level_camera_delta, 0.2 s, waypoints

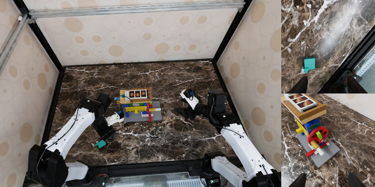R 197 727 400, -69 51 51, 60 0 80, 61. L -161 800 269, 17 97 -15, 63 -23 -74, 60. Camera 927, 0 84 54, 100 0 0

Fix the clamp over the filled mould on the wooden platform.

R500500500500500500501 L468559505498512542499
